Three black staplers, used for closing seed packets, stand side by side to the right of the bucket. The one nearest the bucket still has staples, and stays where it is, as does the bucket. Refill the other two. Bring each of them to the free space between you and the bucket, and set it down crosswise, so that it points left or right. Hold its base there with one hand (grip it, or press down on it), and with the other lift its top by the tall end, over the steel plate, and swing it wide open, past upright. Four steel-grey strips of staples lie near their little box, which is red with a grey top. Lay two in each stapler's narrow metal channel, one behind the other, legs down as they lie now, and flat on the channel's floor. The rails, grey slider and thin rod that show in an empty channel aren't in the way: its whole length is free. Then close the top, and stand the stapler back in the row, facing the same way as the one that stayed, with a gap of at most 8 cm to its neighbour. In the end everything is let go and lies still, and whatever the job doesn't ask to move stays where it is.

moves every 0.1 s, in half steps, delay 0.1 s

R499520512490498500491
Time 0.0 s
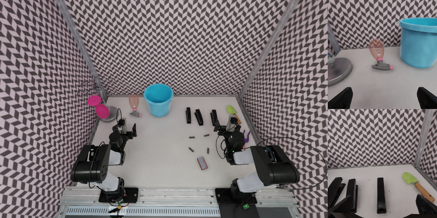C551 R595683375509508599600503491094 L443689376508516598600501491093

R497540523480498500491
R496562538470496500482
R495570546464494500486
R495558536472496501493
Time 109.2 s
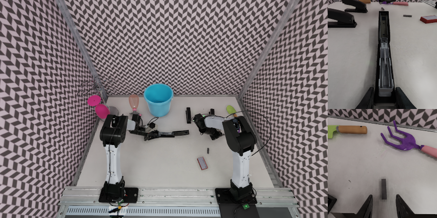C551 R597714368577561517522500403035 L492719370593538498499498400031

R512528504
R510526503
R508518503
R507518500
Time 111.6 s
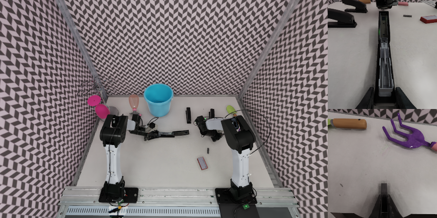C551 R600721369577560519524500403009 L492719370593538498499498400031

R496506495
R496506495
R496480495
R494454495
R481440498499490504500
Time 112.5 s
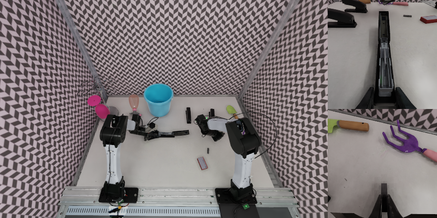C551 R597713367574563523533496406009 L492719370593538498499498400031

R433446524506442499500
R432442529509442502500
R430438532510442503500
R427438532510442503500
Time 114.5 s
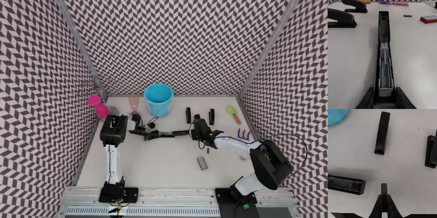C551 R551701367494574567598492518009 L492719370593537498499498400031

R392428528521436516500
R392432528519436517500
R394440527516436515500
R396446524516436515500
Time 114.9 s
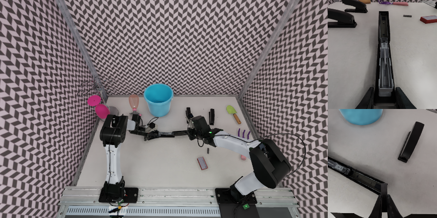C551 R540699368473575561589496545009 L492719370593537498499498400031

R397448522517436513500
R401452517516436512500
R405456515515438514500
R406460514513438513500
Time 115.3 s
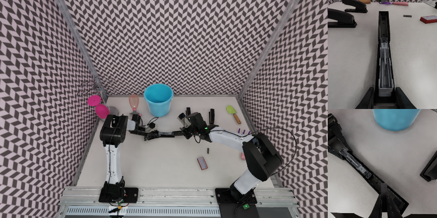C551 R528699369455574549573499568009 L492719370593537498499498400031

R409464511513438513500
R410468509513436513500
R411470507512436514500
R411472505510436513500
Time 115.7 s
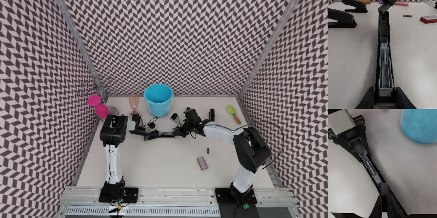C551 R517700369442574533551502586009 L492719370593537498499498400031

R412472503510436513500
R414476500510436513500
R421480498509438514500
R439478494509452512500
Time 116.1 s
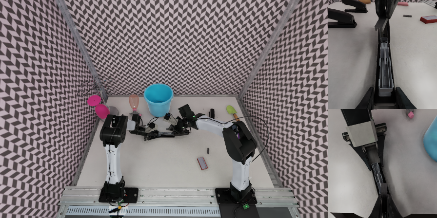C551 R507702371434573516526504596009 L492719370593537498499498400031

R450486489509462512500
R456488489509470512500
R454490495509474512500
R457484500509480512500
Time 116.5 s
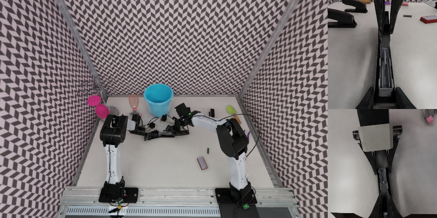C551 R503705370432573504511505599009 L492719370593537498499498400031

R463480502510484513500
R468478503510488513500
R468482506510490513500
R468486506510492513500
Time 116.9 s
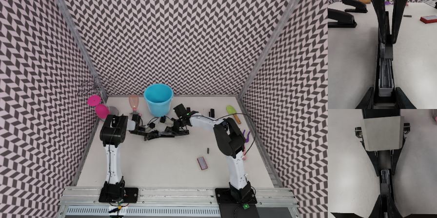C551 R502707369432573501507506600009 L492719370593537498499498400031

R467490507510492513500
R467484507512492514500
R468482506510492513500
R469480504510492513500
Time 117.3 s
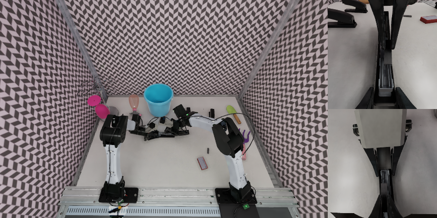C551 R501709370432573500507506600009 L492719370593537498499498400031

R472478504510492513500
R472478504510492513500
R472478504510492513500
R476480502509494512500
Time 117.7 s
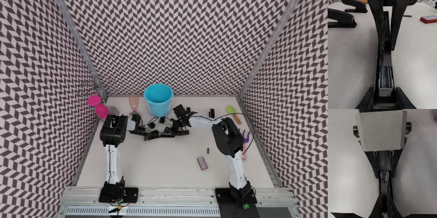C551 R500709370431572501505504600009 L492719370593537498499498400031

R483484502507496508500
R492490504
R499494504
R500496503
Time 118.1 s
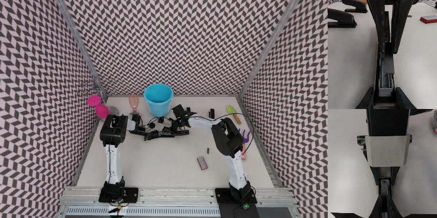C551 R497707370428569501503501600009 L492719370593537498499498400031

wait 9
R502502501
R500504503
R500508503500498500500
R500510503
R500512503
R499512502
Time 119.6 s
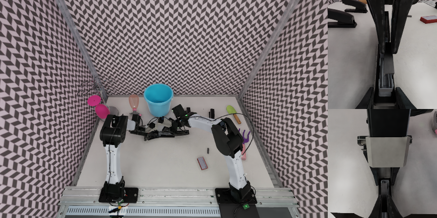C551 R497707370428569501502501600009 L492719370593537498499498400031

R498514503
R498514503
R498514503
R498510503
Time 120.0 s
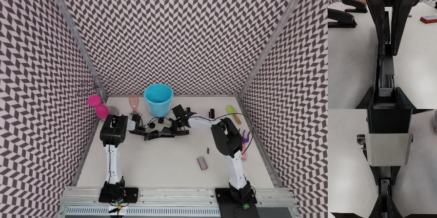C551 R497708370428569501502501600009 L492719370593537498499498400031

R498508503
R499508504
R499508504
R498506503
R497504500
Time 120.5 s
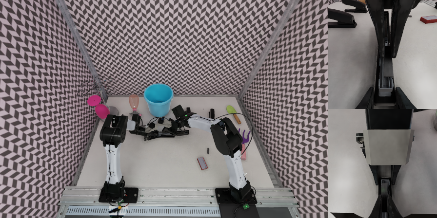C551 R497709370428569501502501600009 L492719370593537498499498400031

hold
R499496502
hold
hold
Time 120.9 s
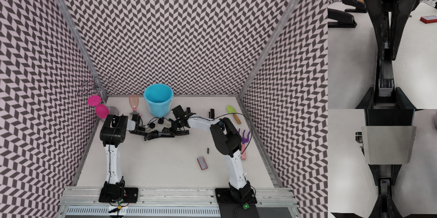C551 R497709370428569500502501600009 L492719370593537498499498400031

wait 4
R502500501
hold
hold
R500502500
hold
R502502501
hold
hold
R502504501
R503504500
R503504500
hold
hold
R501506498
R501508498497500498500
R502512497
R502512497
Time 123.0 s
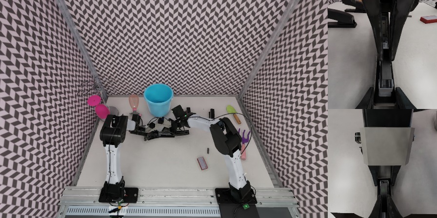C551 R497709370428569500501501600009 L492719370593537498499498400031

R501510498
R501508498
R501508498
R502506501
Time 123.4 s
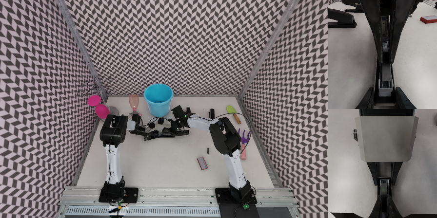C551 R497711370428569500501502600009 L492719370593537498499498400031

R502504501
hold
hold
hold
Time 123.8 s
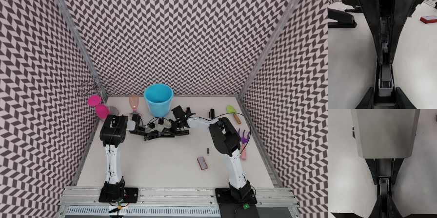C551 R497711370428570499501502600009 L492719370593537498499498400031

hold
R498500499498500499511
R498500499498500499511
R500500500498500499508
hold
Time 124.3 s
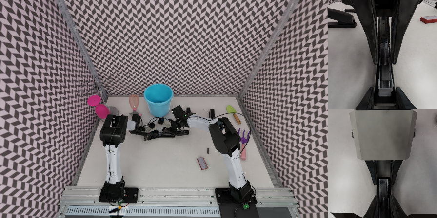C551 R497711371428570499501502600019 L492719370593537498499498400031

R500502497
hold
R500490500500500500506
R500476500500500500506
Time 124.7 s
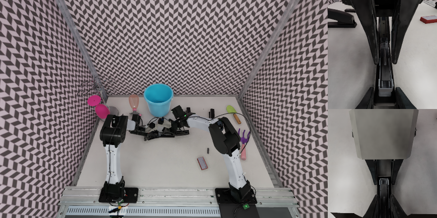C551 R497711370429570499501503600021 L492719370593537498499498400031

R507452498500506500509
R513428493500510500506
R533412483500526500500
R550396478501540498500
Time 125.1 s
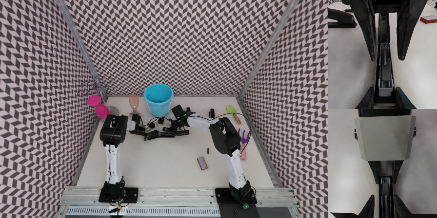C551 R498709369429571498503505600030 L492719370593537498499498400031

R565400474501552498500
R566410483502558497500
R569426485501562496500
R571436486501562496500
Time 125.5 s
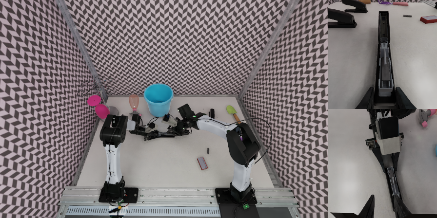C551 R507695363431572511523507597030 L492719370593537498499498400031

R577446486501564496500
R579452482502564494500
R583462478502564494500
R585470475501564496500
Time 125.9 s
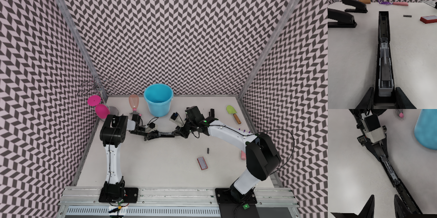C551 R518687359439574528548507587030 L492719370593537498499498400031

R592484469499564494500
R594494469499564494500
R594504469499564494500
R594510469499564494500
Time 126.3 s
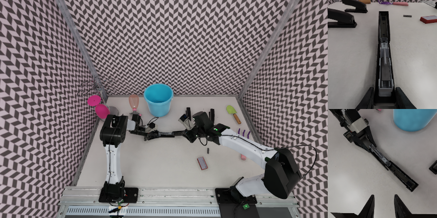C551 R530685353450576542570507571030 L492719370593537498499498400031

R592520469500566493500
R590526471500566493500
R589536473500566493500
R591542477502566494500
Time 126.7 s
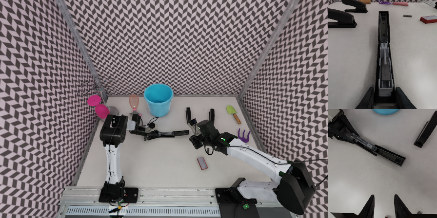C551 R542689346465579550586507550030 L492719370593537498499498400031

R588550477504566495500
R584552479505566494500
R563530490508550496500
R560528493511552496500
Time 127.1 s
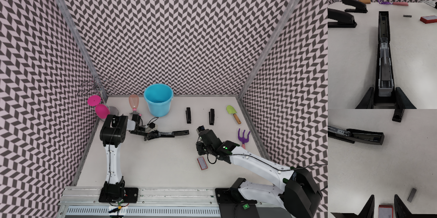C551 R553699340482583553597504526030 L492719370593537498499498400031

R562528492512552497500
R554526491512544497500
R554524496512544497500
R547516501514540498500
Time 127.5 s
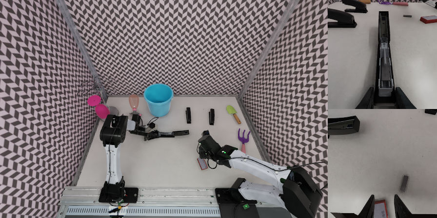C551 R560705337495584553600501507030 L492719370593537498499498400031

R544518498514538498500
R541520499512534497500
R533512503512528497500
R529508505512524497500
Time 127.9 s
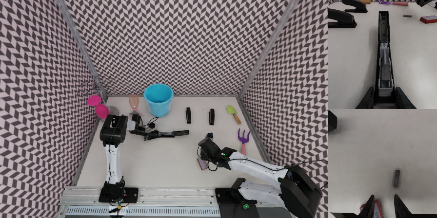C551 R564709335503584553600501493030 L492719370593537498499498400031

R528506503514522495500
R529510502512520494500
R530510500512520494500
R529508502512520494500
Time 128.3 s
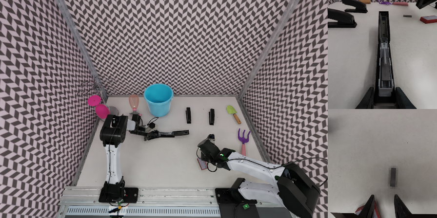C551 R566712334507584553599501486030 L492719370593537498499498400031

R529508502512520494500
R526504502512516494500
R525500504512512494500
R521496506512510494500
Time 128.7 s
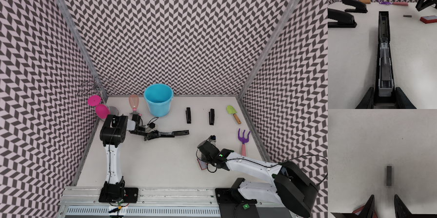C551 R567714333510585552598500481030 L492719370593537498499498400031

R520494507512508494500
R520494507512508494500
R520494507512508494500
R515494507511508496500
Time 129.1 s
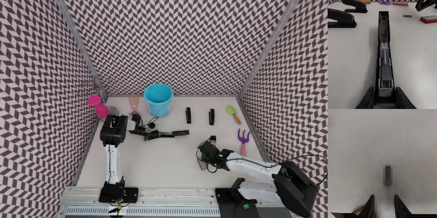C551 R568714333511584553598500480030 L492719370593537498499498400031

R511492506510506497500
R505492506508502499500
R502494504
hold
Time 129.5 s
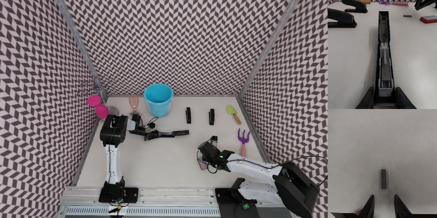C551 R570713334514581556597499477030 L492719370593537498499498400031

hold
hold
hold
R501512508
R502522517
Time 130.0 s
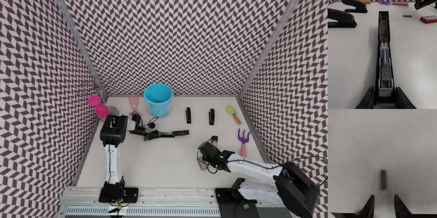C551 R570713335514581557597499477030 L492719370593537498499498400031

R504526521
R504528518
R498524516
R495522514498496503500
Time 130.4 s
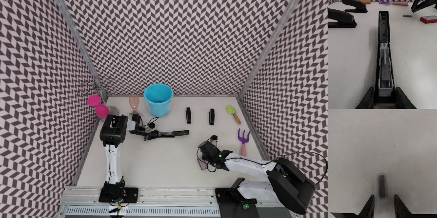C551 R571716337516580558597498476030 L492719370593537498499498400031

R494520508496496505500
R494520505496496505500
R494524501495496504500
R496526499495496504500
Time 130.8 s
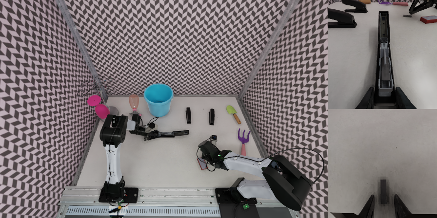C551 R571718339515580558597499477030 L492719370593537498499498400031

R496522499495498504500
R496514499
R494510501
R496508499
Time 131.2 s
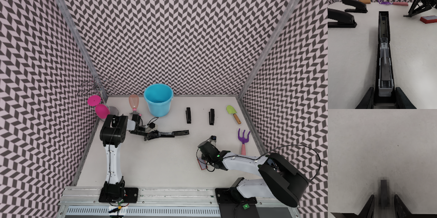C551 R571720339515580558597499477030 L492719370593537498499498400031

R497510498
R497510498494498501500
R498508499
R498504499
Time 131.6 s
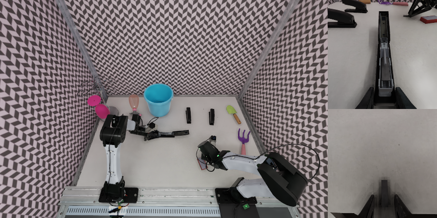C551 R571721339514581557597499477030 L492719370593537498499498400031

hold
hold
hold
R498502499499498502490
